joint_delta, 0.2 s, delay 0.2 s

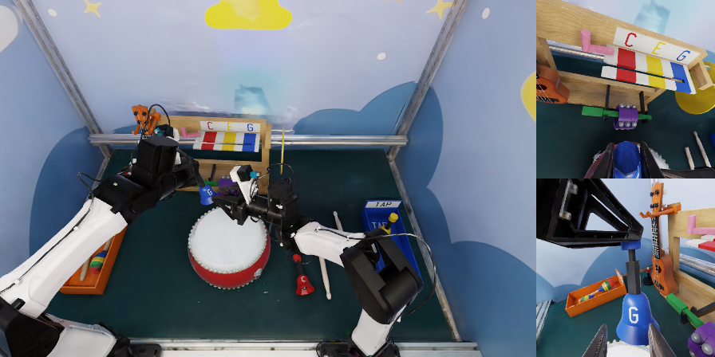R joints 37 98 54 41 -32 11, 344 60 250, 37 93 -3, 91 -37 -21, 36. L joints -28 82 82 -35 -12 -30, 387 129 316, 81 -20 -54, -3 -95 30, 23. Camera -130 -60 893, 64 -1 -77, 0 -100 1

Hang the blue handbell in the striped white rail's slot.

R444370447320488466501 L563555484640468654477
